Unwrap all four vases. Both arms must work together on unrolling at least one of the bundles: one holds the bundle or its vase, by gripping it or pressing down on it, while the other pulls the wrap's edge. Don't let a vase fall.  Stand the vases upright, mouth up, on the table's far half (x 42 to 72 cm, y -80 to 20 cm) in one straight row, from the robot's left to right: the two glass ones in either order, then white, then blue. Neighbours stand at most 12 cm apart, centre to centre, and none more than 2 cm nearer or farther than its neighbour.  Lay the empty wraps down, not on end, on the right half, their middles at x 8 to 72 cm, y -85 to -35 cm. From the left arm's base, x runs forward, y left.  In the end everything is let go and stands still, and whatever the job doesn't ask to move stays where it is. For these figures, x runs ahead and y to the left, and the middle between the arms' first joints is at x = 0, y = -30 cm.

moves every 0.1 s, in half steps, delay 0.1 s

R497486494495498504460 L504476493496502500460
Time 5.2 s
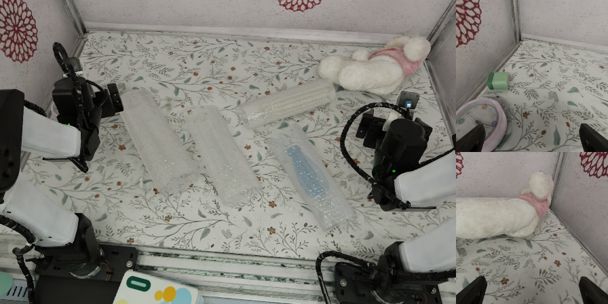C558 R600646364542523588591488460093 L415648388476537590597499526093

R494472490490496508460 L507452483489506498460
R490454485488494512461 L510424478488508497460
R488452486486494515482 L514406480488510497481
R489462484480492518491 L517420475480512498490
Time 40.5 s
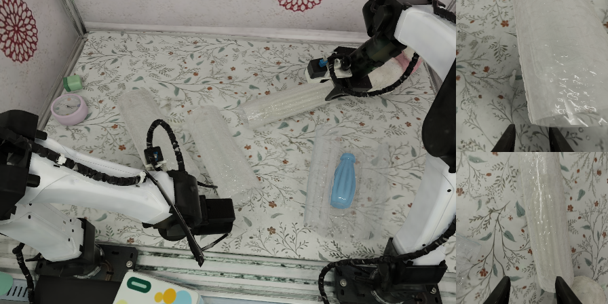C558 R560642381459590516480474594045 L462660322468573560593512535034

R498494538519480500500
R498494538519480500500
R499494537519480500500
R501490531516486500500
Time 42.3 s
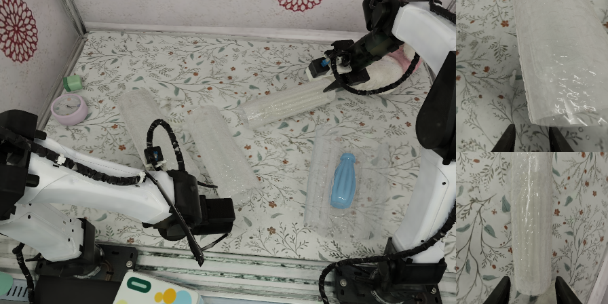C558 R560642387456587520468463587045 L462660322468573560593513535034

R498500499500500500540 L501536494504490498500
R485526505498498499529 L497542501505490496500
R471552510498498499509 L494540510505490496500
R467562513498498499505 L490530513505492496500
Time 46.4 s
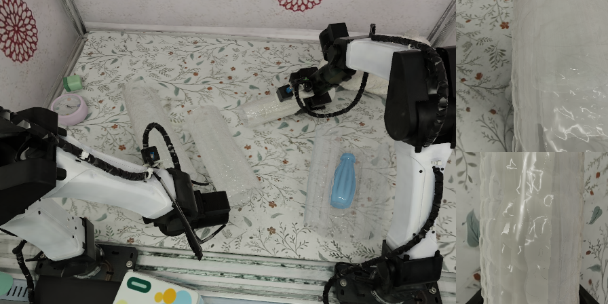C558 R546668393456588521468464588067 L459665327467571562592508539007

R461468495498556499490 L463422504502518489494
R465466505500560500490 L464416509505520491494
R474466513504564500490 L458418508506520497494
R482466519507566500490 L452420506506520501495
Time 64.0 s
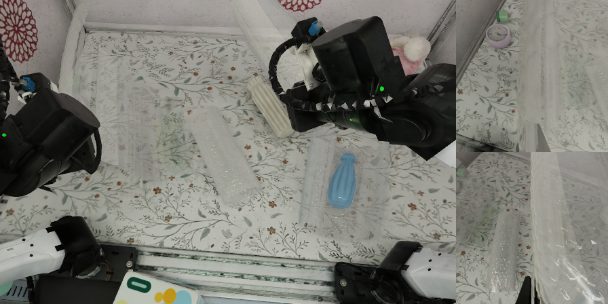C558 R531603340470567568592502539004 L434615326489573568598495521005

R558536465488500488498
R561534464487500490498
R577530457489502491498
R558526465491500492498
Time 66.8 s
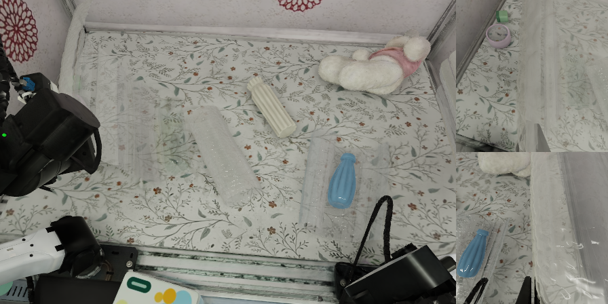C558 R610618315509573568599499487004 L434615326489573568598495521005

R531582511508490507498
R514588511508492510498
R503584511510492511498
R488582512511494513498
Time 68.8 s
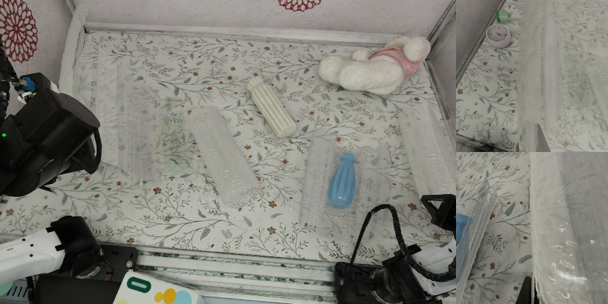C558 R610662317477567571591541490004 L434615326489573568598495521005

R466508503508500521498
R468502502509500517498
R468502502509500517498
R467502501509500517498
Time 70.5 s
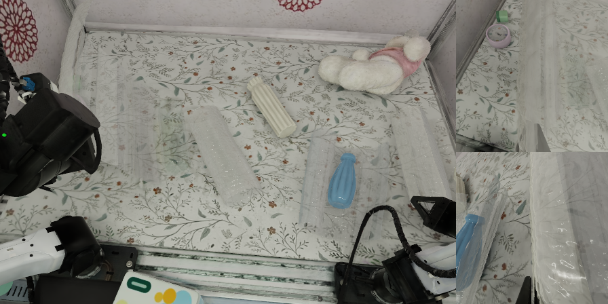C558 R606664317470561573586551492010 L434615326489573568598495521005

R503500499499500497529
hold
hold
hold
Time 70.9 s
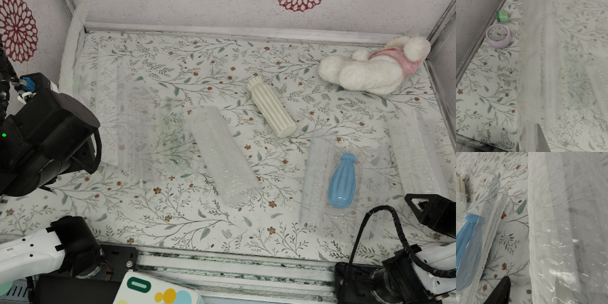C558 R606664317470561573585551492045 L434615326489573568598495521005

hold
hold
R497490473
R493480445498500496500
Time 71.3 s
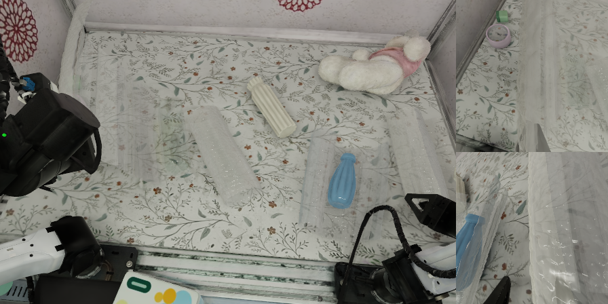C558 R606664317471561574586551492045 L434615326489573568598495521005

R490480446
R476452458493490491500
R468424472491486488500
R460394488489488479500
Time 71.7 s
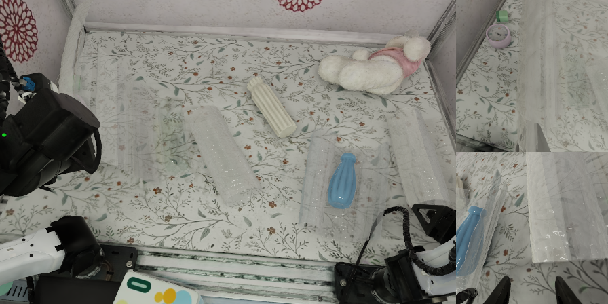C558 R606659310476563574588546489045 L434615326489573568598495521005

R453382505487490483500
R436400522484490488500
R430420533481492496500
R435450536480496502500
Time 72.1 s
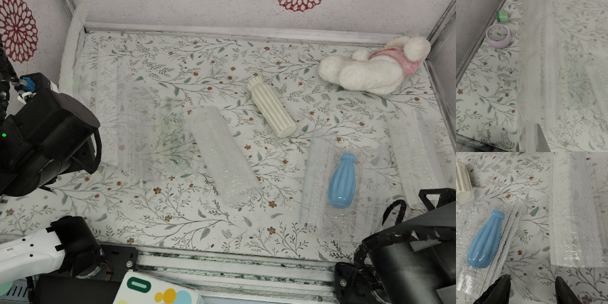C558 R600642312483569570597526498045 L434615326489573568598495521005

R447464538479502499500
R461474542481508496500
R473472549484510488500
R482468559488512481500
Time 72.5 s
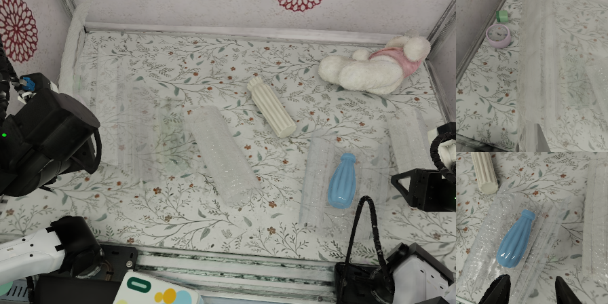C558 R585637317476576560597524509045 L434615326489573568598495521005

R484464567492512479500
R481462575494512475500
R480460581496512475500
R487462576500512477500
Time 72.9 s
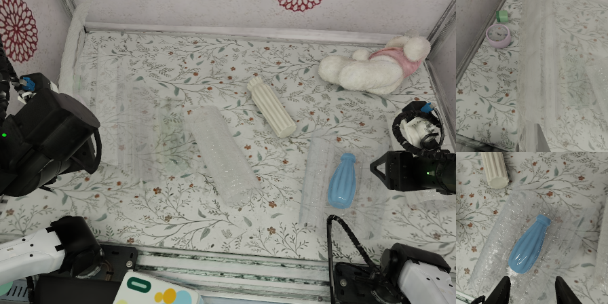C558 R576634324478583551597516516045 L434615326489573568598495521005

R485462580503512479500
R477464582503508479500
R464462588503502479500
R458470594506500482500
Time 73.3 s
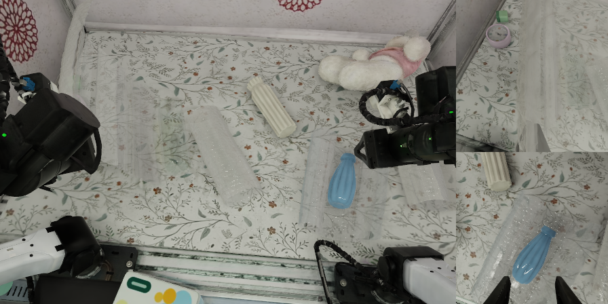C558 R570632333485589544598508519045 L434615326489573568598495521005

R459480597506500485500
R459486597507500488500
R455492599505498491500
R453494600506498494500
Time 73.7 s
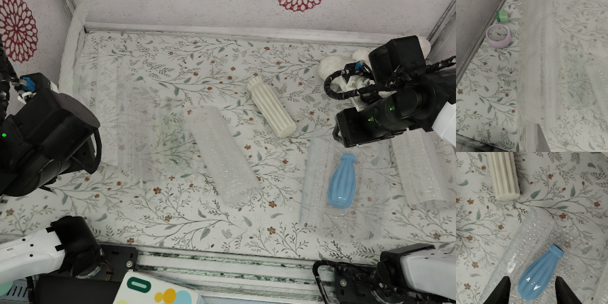C558 R562633343488592538597502525045 L434615326489573568598495521005

R450498600506496497500
R464492576508500498500
R462494575508498498500
R458496580506496497500
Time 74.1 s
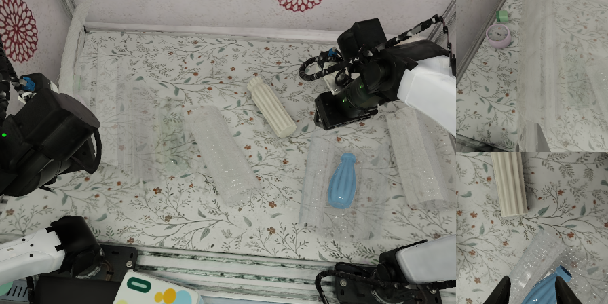C558 R555636354488593534596502529045 L434615326489573568598495521005

R445502593505494496500
R459504573504496498500
R459506569504496498500
R457504572502494497500
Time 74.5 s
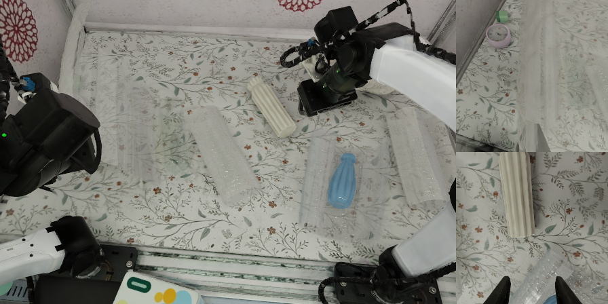C558 R548638363488594531595501533045 L434615326489573568598495521005

R448506581502492497500
R457510565500494496500
R467512548499494495500
R473506542500494496500
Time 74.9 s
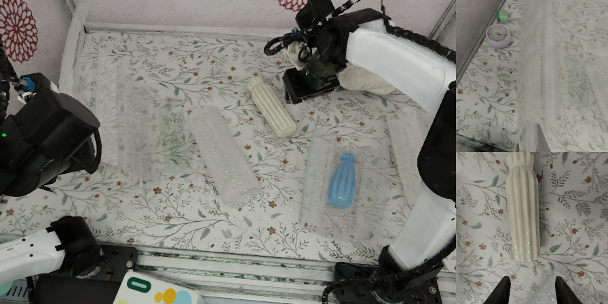C558 R542640373488595529594501535045 L434615326489573568598495521005

R472504544500494496500
R475508539500494496500
R476510532500494496500
R481510528
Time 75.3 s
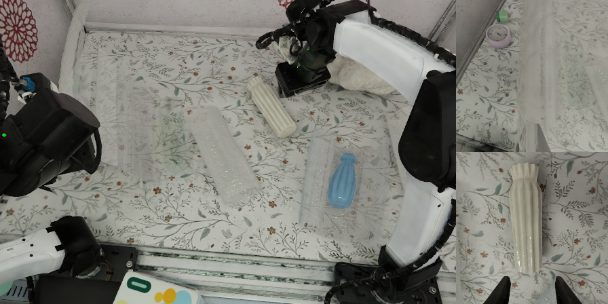C558 R538641378488595527593501537045 L434615326489573568598495521005

R482506527
R481506528501496498500
R481506528
R479506527
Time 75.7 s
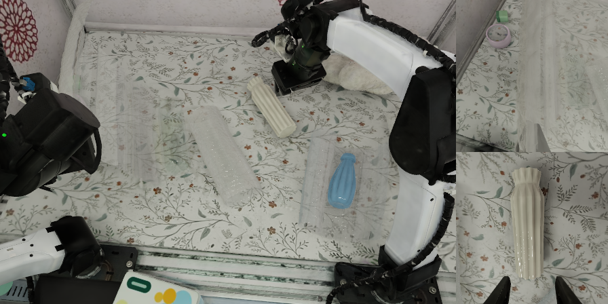C558 R537641380488596526592501539045 L434615326489573568598495521005

R484508519
R485506514
R487504513
R487504513
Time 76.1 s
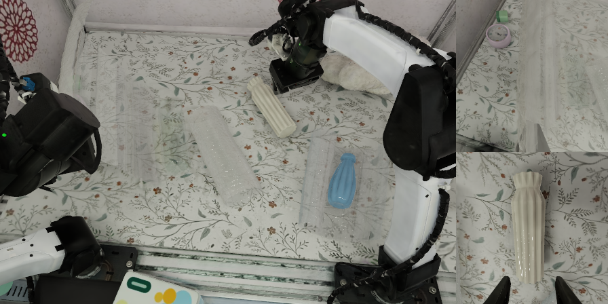C558 R536642381488596525592501539045 L434615326489573568598495521005

R487504513
R489504514
R490502513
R496500511
R497498510
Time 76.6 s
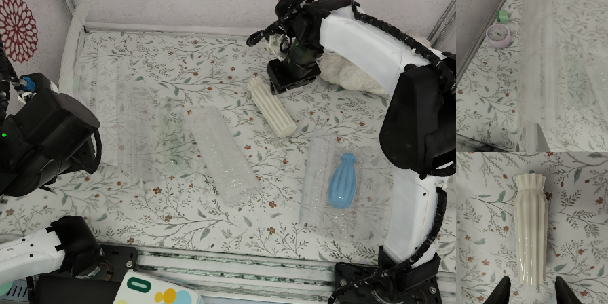C558 R535643382488596525592501540045 L434615326489573568598495521005

R500498507
R501498505
hold
hold
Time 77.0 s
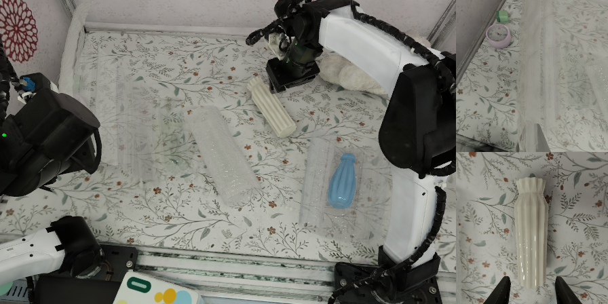C558 R534642383488596526592501540045 L434615326489573568598495521005

hold
R495528513490498494540
R488554523481498489540
R487572525473498486523
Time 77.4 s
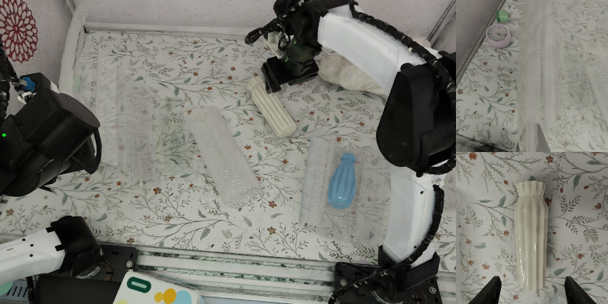C558 R533644387488596526591501540084 L434615326489573568598495521005

R494588506468498483500
R500578493468498483500
R503564488473498486500
R505542484478498490500
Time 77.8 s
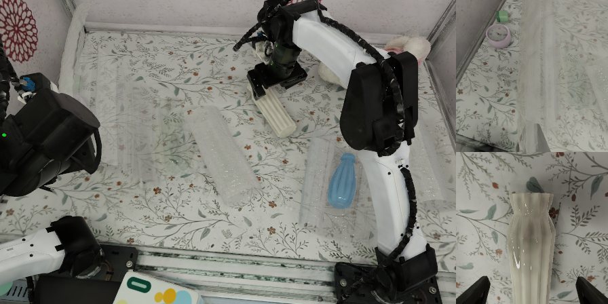C558 R530657391493599515591500541086 L434615326489573568598495521005

R509536480482500492500
R509532480485500494500
R509532480488500493500
R508532482490500494500
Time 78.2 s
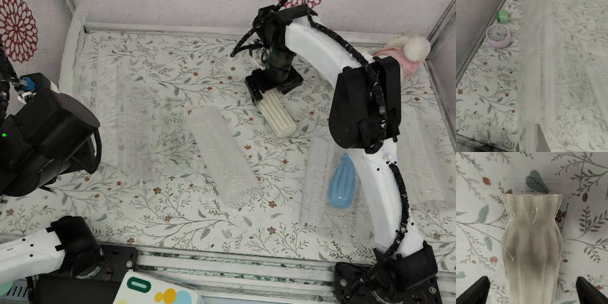C558 R530662392496599510591500542086 L434615326489573568598495521005

R507532483490500494500
R508534482489500496500
R508536482487500495500
R507536483489500496500
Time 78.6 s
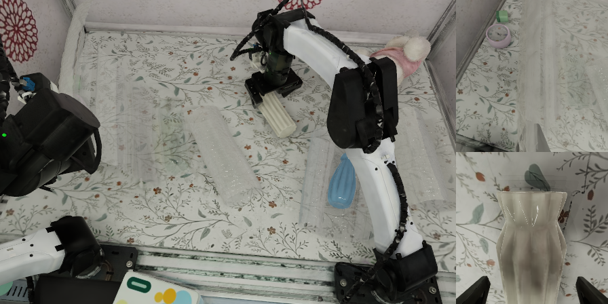C558 R530665391497600508591500542086 L434615326489573568598495521005

R506532485489500496500
R505522487490500497500
R505514487493500496500
R504506489
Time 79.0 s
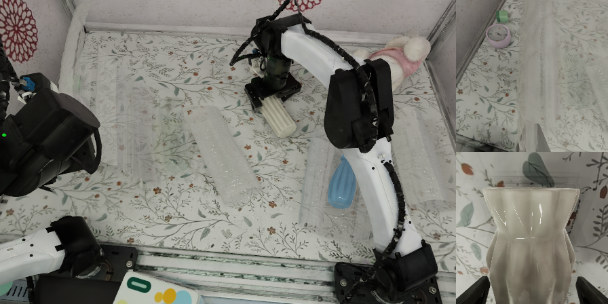C558 R530668391498600505591500542086 L434615326489573568598495521005

R504504489
R504504489
R504504489
R504504489
R504504489
R503504490
R503504490
